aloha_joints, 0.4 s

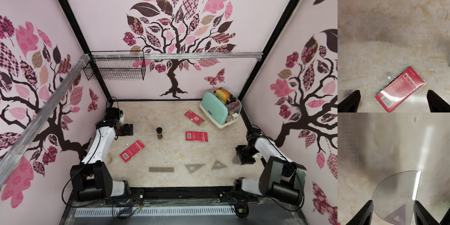R joints -23 76 41 -56 -2 67, 181 -373 59, 2 2 -100, -100 -3 -2, 55. L joints 6 79 63 -48 2 2, 327 338 165, 45 3 -89, 8 -100 1, 92. Camera -129 64 881, 64 -1 -76, -2 -100 -1
[0.105, 1.384, 1.103, -0.834, 0.043, 0.027, 1.00, -0.394, 1.319, 0.724, -0.976, -0.033, 1.175, 0.60]

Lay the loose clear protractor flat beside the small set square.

[0.105, 1.384, 1.103, -0.834, 0.043, 0.027, 1.00, -0.436, 1.373, 0.671, -0.887, -0.009, 1.169, 0.56]
